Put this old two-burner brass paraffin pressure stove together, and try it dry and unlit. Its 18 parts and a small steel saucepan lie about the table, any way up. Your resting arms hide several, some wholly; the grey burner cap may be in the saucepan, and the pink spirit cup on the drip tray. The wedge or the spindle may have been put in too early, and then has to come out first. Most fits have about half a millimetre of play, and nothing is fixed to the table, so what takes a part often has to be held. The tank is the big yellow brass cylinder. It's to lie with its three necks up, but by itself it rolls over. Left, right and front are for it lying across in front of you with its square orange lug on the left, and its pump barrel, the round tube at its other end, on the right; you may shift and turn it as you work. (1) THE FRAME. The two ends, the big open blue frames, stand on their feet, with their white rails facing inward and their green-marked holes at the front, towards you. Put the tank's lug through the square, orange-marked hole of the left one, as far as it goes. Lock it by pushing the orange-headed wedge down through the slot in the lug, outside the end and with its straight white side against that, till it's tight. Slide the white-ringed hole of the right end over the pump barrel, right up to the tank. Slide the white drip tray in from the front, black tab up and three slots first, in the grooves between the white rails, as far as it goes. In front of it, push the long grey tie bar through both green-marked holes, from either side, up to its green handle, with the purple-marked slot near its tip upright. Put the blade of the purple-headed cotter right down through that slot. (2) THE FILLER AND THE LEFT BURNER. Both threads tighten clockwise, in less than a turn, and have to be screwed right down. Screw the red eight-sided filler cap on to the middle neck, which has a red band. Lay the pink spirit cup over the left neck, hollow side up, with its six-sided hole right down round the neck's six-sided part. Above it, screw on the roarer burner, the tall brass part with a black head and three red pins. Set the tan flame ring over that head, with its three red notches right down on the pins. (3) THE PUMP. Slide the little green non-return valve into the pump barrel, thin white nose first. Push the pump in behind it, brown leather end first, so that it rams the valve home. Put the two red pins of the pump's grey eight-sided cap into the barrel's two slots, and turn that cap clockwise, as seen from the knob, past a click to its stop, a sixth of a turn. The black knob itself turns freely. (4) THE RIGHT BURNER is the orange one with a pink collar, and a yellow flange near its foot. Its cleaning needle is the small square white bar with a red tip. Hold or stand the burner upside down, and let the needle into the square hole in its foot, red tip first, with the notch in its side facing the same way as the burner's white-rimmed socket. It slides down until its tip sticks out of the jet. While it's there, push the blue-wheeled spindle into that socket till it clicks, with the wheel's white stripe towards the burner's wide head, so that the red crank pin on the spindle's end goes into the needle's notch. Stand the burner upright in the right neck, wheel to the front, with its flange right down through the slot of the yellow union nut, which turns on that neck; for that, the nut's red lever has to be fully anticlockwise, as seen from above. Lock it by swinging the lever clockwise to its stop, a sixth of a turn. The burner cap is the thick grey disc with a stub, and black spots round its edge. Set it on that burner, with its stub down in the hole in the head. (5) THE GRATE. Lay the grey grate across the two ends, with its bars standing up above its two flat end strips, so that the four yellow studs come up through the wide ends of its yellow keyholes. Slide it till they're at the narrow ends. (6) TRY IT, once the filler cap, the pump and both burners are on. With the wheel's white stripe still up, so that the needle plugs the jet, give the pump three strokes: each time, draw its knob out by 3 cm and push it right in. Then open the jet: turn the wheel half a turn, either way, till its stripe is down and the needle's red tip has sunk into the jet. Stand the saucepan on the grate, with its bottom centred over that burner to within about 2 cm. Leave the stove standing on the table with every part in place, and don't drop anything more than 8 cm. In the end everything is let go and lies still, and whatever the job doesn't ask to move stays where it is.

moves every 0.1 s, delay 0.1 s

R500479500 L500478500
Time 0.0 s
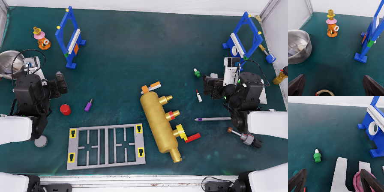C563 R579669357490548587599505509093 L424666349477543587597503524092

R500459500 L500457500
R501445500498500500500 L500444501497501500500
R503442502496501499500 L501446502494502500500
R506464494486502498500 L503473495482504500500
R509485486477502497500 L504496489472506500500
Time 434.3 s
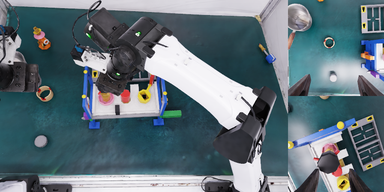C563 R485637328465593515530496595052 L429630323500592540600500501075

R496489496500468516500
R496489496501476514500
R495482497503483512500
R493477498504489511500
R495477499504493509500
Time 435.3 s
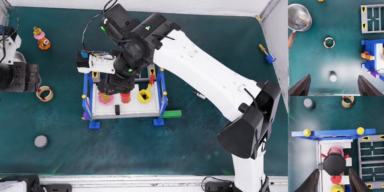C563 R484637327452588499500501600052 L429630323500592540600500501075

R500497502
R501504502
R501505502
R501505501
R501505501
R500505501
R500505501
R500505501
R500505501
R500505500
R499511501499502498500
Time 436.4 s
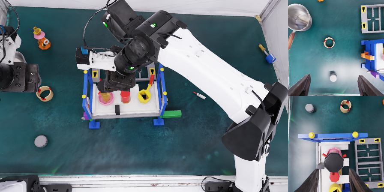C563 R484634327449586500499499600052 L429630323500592540600500501075

R499514501499502498500
R498517500498502499500
R499515500
R497513500
R495510500
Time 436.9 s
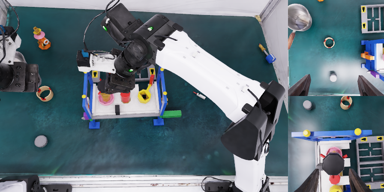C563 R484638327451587500500500600052 L429630323500592540600500501075

R494513500
R495514500
R495514499
R495513498
R496510498
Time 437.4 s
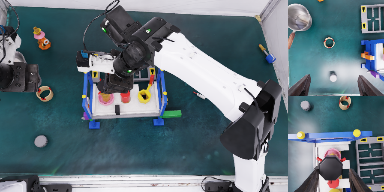C563 R483640328450587501501500600052 L429630323500592540600500501075

R496509497
R497508497
R497507496
R497508496
R498508496499500499493
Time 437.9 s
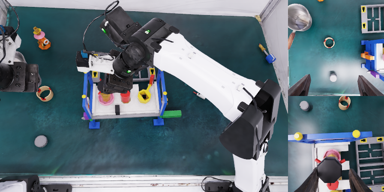C563 R482641329450586501502500600052 L429630323500592540600500501075

R498507497500500499493
R499504498500500499495
hold
hold
hold
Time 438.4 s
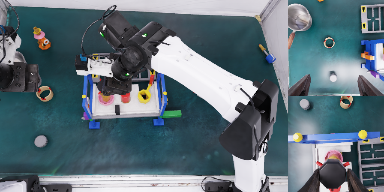C563 R482643328451587500501500600046 L429630323500592540600500501075

R500499500500500500460
R500499500500500500460
R500499500500500500462
R500499500500500500462
R500499500500500500462
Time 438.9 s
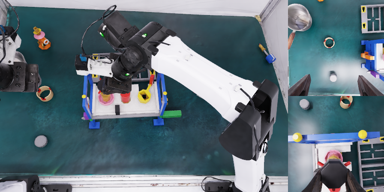C563 R482643328451587500502500600039 L429630323500592540600500501075

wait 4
R500500500500508500490
R500500500500517500490
R500500500500523501490
R499500500500527501490
R499500501500529501490
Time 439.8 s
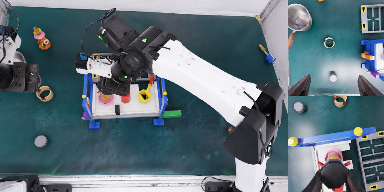C563 R482643327452587507516500599039 L429630323500592540600500501075

R500500501500530501490
R500501501500530502490
R500500502500530502490
R500500502499530502490
R500500502499531502490
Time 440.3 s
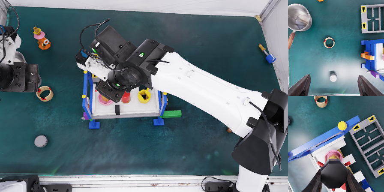C563 R482643327458588523548500588039 L429630323500592540600500501075

R500500502500531503490
R500500502500531503490
R500500503500531502490
R500500503500531502490
R500500503500531502490
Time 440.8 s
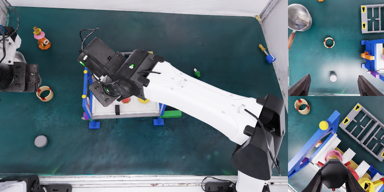C563 R482643326468587537575500566039 L429630323500592540600500501075

R501500503500531502490
R501500503500531502490
R501500503500531502490
R501500503500531502490
R501501503501531503490
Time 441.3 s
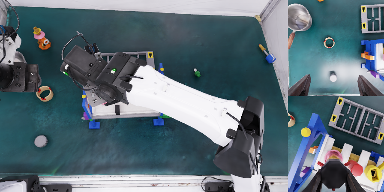C563 R482643326484588545593499536039 L429630323500592540600500501075

R502501502501531502490
R502501502501531502490
R502500503501523502490
R503500503502515502490
R503500503502509502490
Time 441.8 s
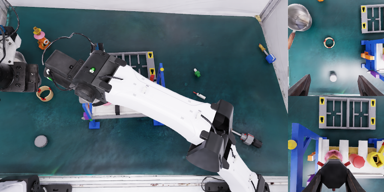C563 R481643326498588547600500505039 L429630323500592540600500501075

R502500503503506501490
R502500503502504500490
R502500503502503500490
R501500504502503500490
R501500504
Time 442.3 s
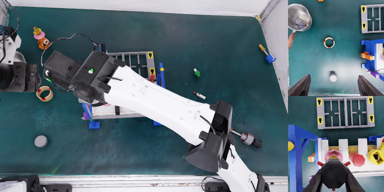C563 R482643325499588547600501500039 L429630323500592540600500501075

R501500504
R501500504
R501500504
R501500503
R500500502
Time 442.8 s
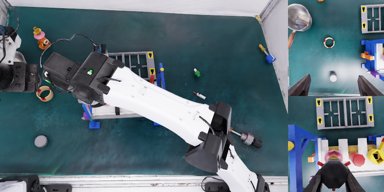C563 R482643325500588548600501499039 L429630323500592540600500501075

R500500502
R500500502
R500500502
R500500502
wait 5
R500500502501500500516
R500500502501500500516
R500500501501500500515
R501501496
R500501493497497499500
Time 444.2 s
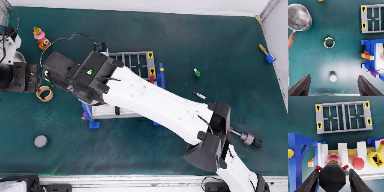C563 R482643328501585552600501497053 L429630323500592540600500501075

R499501492496497500500
R501489486496497500500
R503477481496498500500
R516471488496498499500 L514498505498500499492
R529472495496499498500 L529496510496500498492
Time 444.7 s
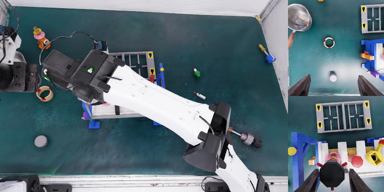C563 R481640327499586551600503497053 L429630323500592540600500501074

R541481501495499495500 L539494513495500498495
R548475505495499497500 L541491512496499498485
R555468508497499498500 L538490507496497499485
R561465510498500497500 L537490505495496499492
R563462508 L538493502495495500500
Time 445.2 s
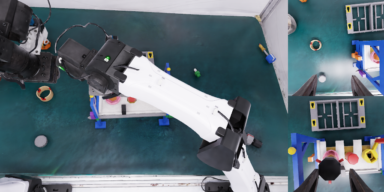C563 R491638328500589545600501498054 L446628328505594535600497496053

R560464506500499498500 L538496500495495501500
R553472501499497498500 L538498498495495502500
R548479499498496498500 L537501496496495502500
R546483496497496499500 L536505495497495502500
R545483496497496500500 L535508493497495503500
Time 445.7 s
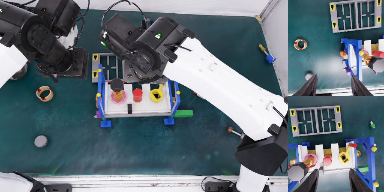C563 R513630333506590544600496495054 L464628329505596529600496495053

R545482495498496502500 L534513493498495503500
R544482494498496503500 L533516492499496503500
R543484492498496503500 L531519492499496503500
R542486491499496503500 L519515496500496502500
R541489489499495502500 L508510500501495502500
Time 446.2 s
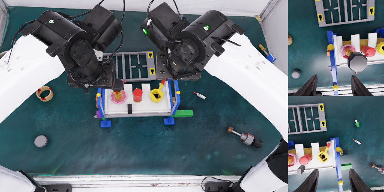C563 R533627333507591540600495494054 L479633325503597525600498495053

R541490489499495502500 L499505502501496502500
R540490489499495503500 L497502503502497502500
R540492488499495503500 L497502502501498502500
R539493486499494503500 L497502501501498503500
R539495486500494503500 L498502501
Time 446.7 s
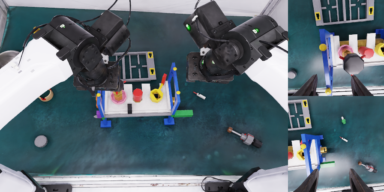C563 R551627330507593537600495493054 L481634325503597526600498497053

R538496486500493503500 L498502500
R537497486501493503500 L498502500
R536497488502492503500
R536498489502492503500
R532498492503492503500
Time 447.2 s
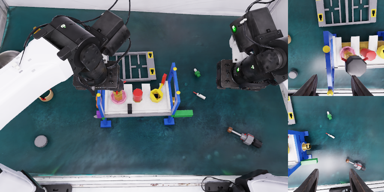C563 R570628326506593535600496493054 L480635325500596527600500499053

R520497494503492503500
R514497497503491503500
R511497499504492503500
R511497500504493503500
R510496499505493502500
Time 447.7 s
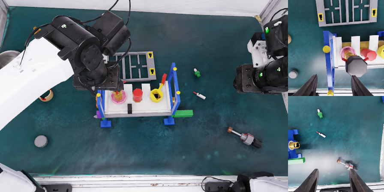C563 R582630325505593535600497495054 L480635325500596527600500499053

R506494500505493502500
R504494499505494502500
R503494500504495502500
R503494499504495502500
R503494499504496502500
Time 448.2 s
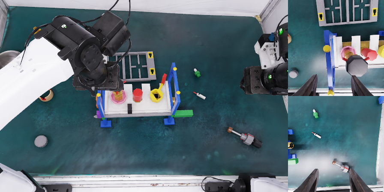C563 R587631326504593537600497498054 L480635325500596526600500499053

R503494499504496502500
R500494498504496502500
R497493498504496503500
R495493498504496503500
R494492498504496503500
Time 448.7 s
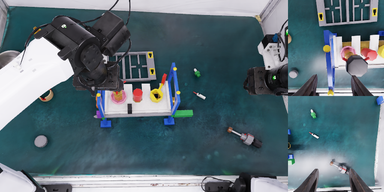C563 R589632326504593538600497499054 L480635325500596526600500499053

R494492498503497502500
R495492498503497502500
R496493498503498502500
R497495499
R498497500
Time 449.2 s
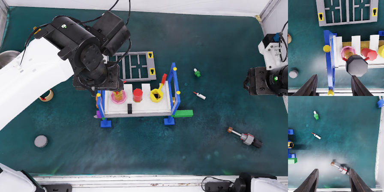C563 R588630326501592540600498501054 L480635325500596526600500499053

hold
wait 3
L507500500
L513501501500499499500
L518501501
L520499503501497499500
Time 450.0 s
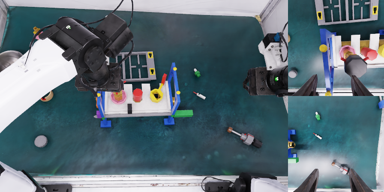C563 R588630326500591541600499501054 L482636325499597525600501498053

L520496504502496498500
L521495505502496498500
L521496505503497496500
L522500506503498495500
L522503507503499494500
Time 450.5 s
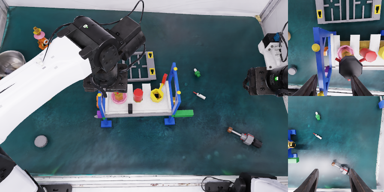C563 R588630326500591541600499501054 L484637325494597524600506502053

L523505508502499493500
L523508508502500493500
L523510509502500493500
L523513510502500493500
L523513510502500493500
L523515510502501493500
L523516511502501493500
L523516511502501493500
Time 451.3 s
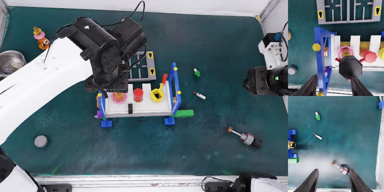C563 R588630326500591541600499501054 L484637325493596525600506503053

L523516511501501493500
L523516511501501493500
L523516511501501493500
L523516511501501493500
L523516510501501493492
L523516511501501493492
L523516510501501493494
L524516510500501493500
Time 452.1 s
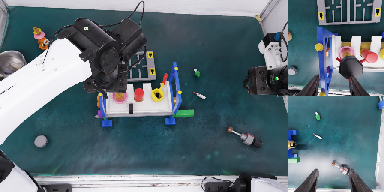C563 R588630326500591541600499501054 L484637325493596526600507503047

L524516510500501493500
L524516510500501493500
L524516510500501493460
L524516509500501493460
L529515509500501490474
L530510506499502489491
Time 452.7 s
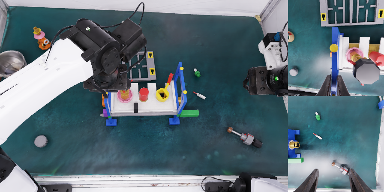C563 R588630326500591541600499501054 L483638326490596527599509504009

L528510505499502490492
L528510505499502490492
L528510505499502490492
L528510505499502490492
L528510505499502490492
L528510505499502490492
L528510506499502490492
L528510506499502490492
L528510505499502490492
L528510505499502490492
L528510506499502490492
L527510506499502490492
L528510506499502490492
L528510505499502490492
L528510505499502490492
L500500500500500500492
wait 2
L502501500
L502501500500500499540
L502501500500500499540
L502501500500500499531
hold
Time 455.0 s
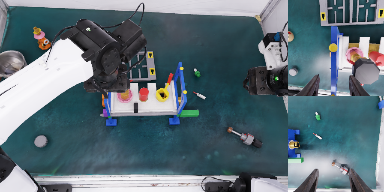C563 R588630326500591541600499501054 L483638326490596527599509505047

hold
hold
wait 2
L507493498500501498500
L515486496499501495500
L521479496499502492500
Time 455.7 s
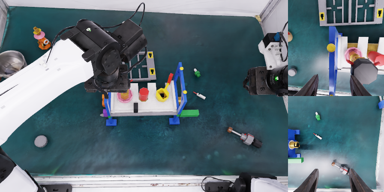C563 R588630326500591541600499501054 L484638326491596527600508504050

L525475495499502490500
L516482495499501493500
L507490495498500497500
L500497497
L499498499
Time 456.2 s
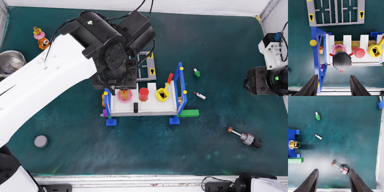C563 R588630326500591541600499501054 L491632325501596527600499501050

L500496500
L500495500
L500496500
L499498500
hold
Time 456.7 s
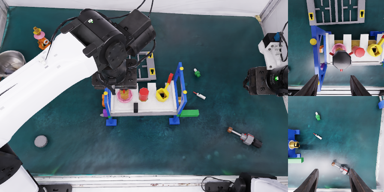C563 R588630326500591541600499501054 L492631325501596526600499502050

hold
hold
hold
L505501502500498500500
L511502504500497500500
L512508506500496501500
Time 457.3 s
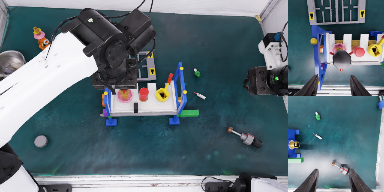C563 R588630326500591541600499501054 L492631325500597526600499503050

L511514506500497502500
L505517506
L501516507
L499515506
L499514506
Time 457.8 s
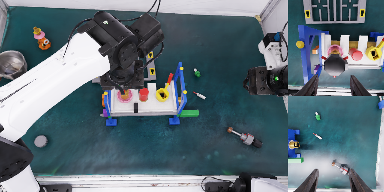C563 R588630326500591541600499501054 L495636326499597524600500505050

L500511506
L500511506
L499511505
L498510505
L498507505
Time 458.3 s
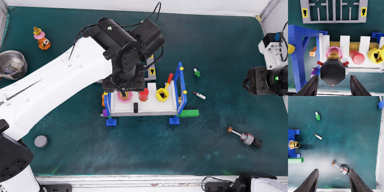C563 R588630326500591541600499501054 L496640326499597524600500505050

L498505504
L497504504
L496504503502500501495
L496504503501500501495
L496503502
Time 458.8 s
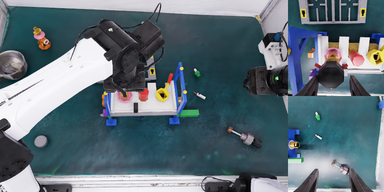C563 R588630326500591541600499501054 L496641327499597524600500505047

L497500503
L497499503
L497499502
L497498501502500501460
L498498500501500500460
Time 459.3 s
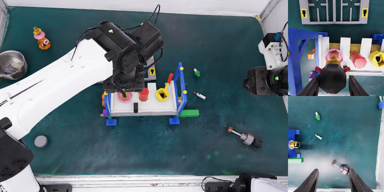C563 R588630326500591541600499501054 L496642328498597525600500506042

L499497500501501500462
L499497500501501500462
L499497500501500500462
L499497500
L499498500
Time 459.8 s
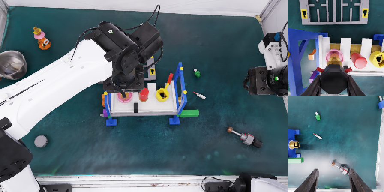C563 R588630326500591541600499501054 L496642328498597525600500505038

L499498500
L499498500
L499498500
L500498500
L500498500
L499498500
L500498500
L500498500
L500498500
L500498500
L500498501
L500498501501508500490
L500499501501516500490
L499499500501523500490
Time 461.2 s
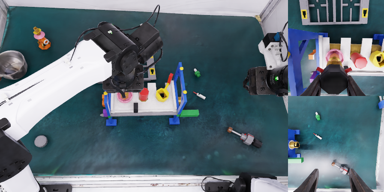C563 R588630326500591541600499501054 L495642327499597526600500503038

L500499501500527500490
L500499502500528500490
L501499502500530500490
L502499500499525500490
L503499498499519500490
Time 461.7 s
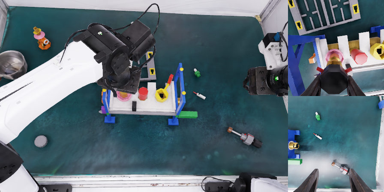C563 R588630326500591541600499501054 L494642329505596527598501479038

L505499496498514499490
L505499494498510499490
L504500494498509499490
L504499493498508499490
L504499494498507499490
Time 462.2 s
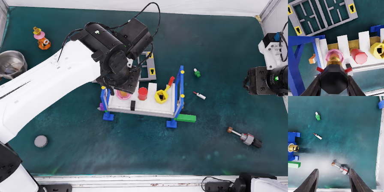C563 R588630326500591541600499501054 L494642330507596527596501471038

L503499495498505499490
L502499496498503499490
L501499497
L501499497
L501499498
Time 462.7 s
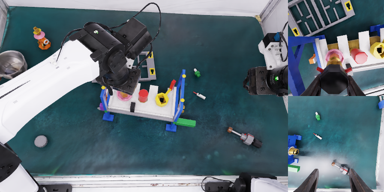C563 R588630326500591541600499501054 L495642329509596525594501466038

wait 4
L501499501
L502501501500500499490
L502500501500500499519
L502500501501500499519
L502500501501500500518
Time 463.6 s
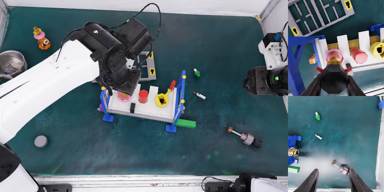C563 R588630326500591541600499501054 L494641328509597524594500465047

L503504504
L504511506
L503513506
L502508505
L501501503
